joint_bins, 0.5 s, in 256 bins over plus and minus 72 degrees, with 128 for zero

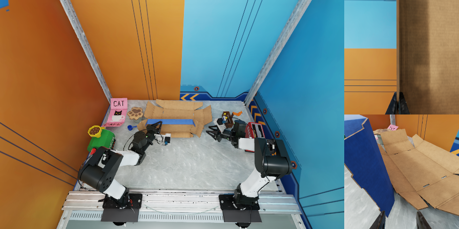R joints -5 100 41 25 -58 -28, 389 -191 111, 50 82 -29, 85 -53 -3, 38. L joints -24 90 26 64 7 89, 379 119 193, 87 -50 1, 0 -1 -100, 3. Camera -123 40 882, 64 1 -77, 1 -100 0

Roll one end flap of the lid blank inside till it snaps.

128 128 128 128 128 128 107 128 128 128 128 128 128 0
